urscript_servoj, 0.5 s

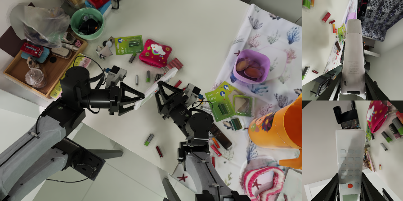R joints 28 102 37 61 -36 104, 339 69 164, 42 91 -6, -28 6 -96, 48. L joints 3 59 24 10 61 -80, 269 100 188, 50 -84 -21, 29 -7 95, 48. Camera 155 -8 758, 22 13 -97, 49 -87 0
servoj([0.4962, 1.7862, 0.6410, 1.0675, -0.6369, 1.8082]) # right
rq_move(121) # right
servoj([0.0591, 1.0328, 0.4127, 0.1754, 1.0564, -1.3956]) # left
rq_move(121) # left

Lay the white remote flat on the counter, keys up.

servoj([0.4979, 1.7825, 0.6428, 1.0561, -0.6273, 1.8003]) # right
rq_move(246) # right
servoj([0.0601, 1.0329, 0.4128, 0.1780, 1.0564, -1.3963]) # left
rq_move(55) # left
